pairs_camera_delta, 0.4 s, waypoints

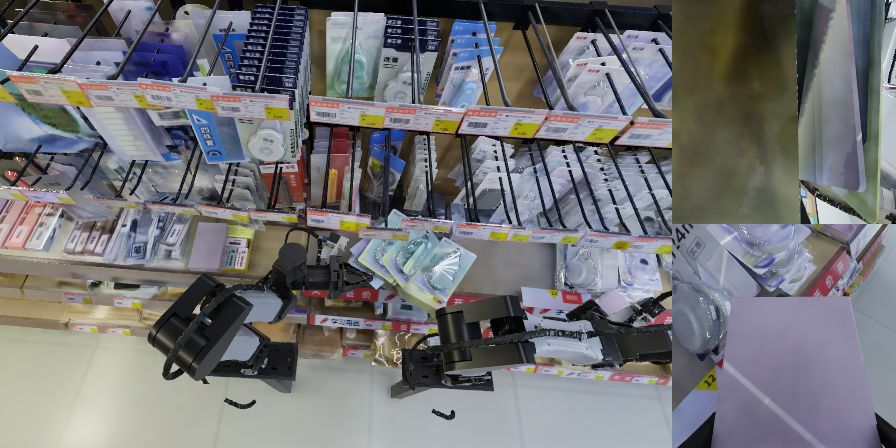R 579 221 798, 59 -2 81, 55 75 -38, 85. L 71 124 831, 99 3 11, 10 -56 -82, 2. Camera 924, 1 -48 -88

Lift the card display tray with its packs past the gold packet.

R: position x=+0 y=+0 z=+0 grip=-6 | L: position x=-58 y=-11 z=-27 rotation rx=+8.0 ry=+7.7 rz=+4.1 grip=-2
